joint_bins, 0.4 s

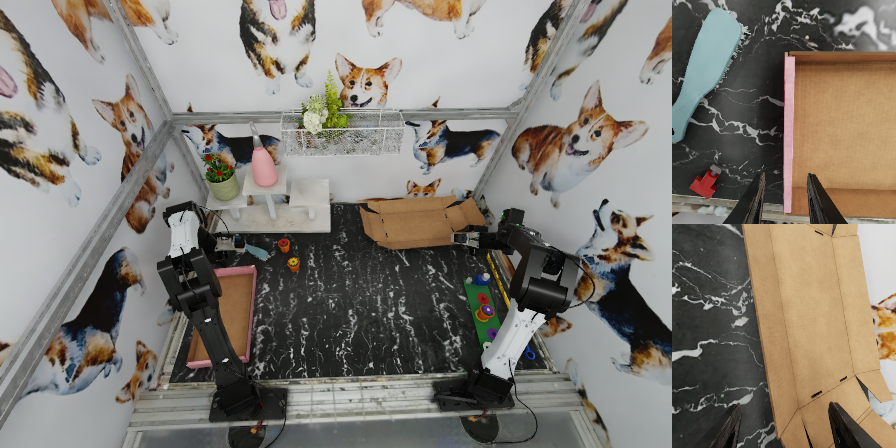R joints -25 119 85 -32 -41 -109, 473 -401 84, 56 46 -69, 80 -10 59, 61. L joints 23 133 122 -83 13 110, 415 440 93, 3 -23 -97, -100 -7 -1, 30. Camera -121 78 895, 65 -3 -76, -4 -100 0

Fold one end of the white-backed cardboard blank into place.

127 133 127 134 130 127 169 128 128 128 128 128 128 85
